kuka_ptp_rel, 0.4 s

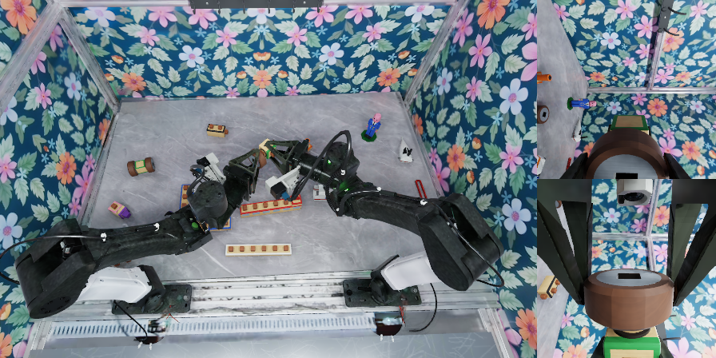R joints 33 80 36 45 -26 -90, 310 -14 258, 51 86 -1, 0 1 100, 32. L joints -55 72 29 44 -26 -89, 279 26 256, 87 -50 -1, 0 -2 100, 52. Camera -148 10 877, 51 -2 -86, -3 -100 1

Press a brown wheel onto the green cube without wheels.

R: PTP_REL {A1 -0.14, A2 0.02, A3 -0.06, A4 0.09, A5 -0.14, A6 0.00}
R: GRIP(0.0)
L: PTP_REL {A1 0.90, A2 -0.54, A3 0.09, A4 0.72, A5 2.41, A6 0.23}
L: GRIP(10.5)
